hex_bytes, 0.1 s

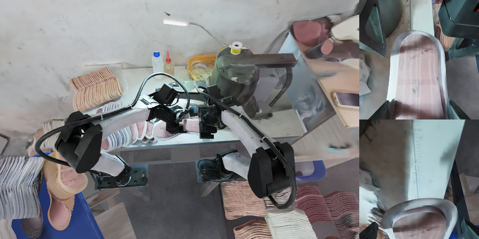R 91 735 378, -29 94 16, 4 18 -98, 92. L 19 715 377, 61 79 5, 3 4 -100, 59. Camera 838, 0 87 49, 100 0 0

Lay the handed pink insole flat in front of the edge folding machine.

7FF80980680080080000080080080080080080078D
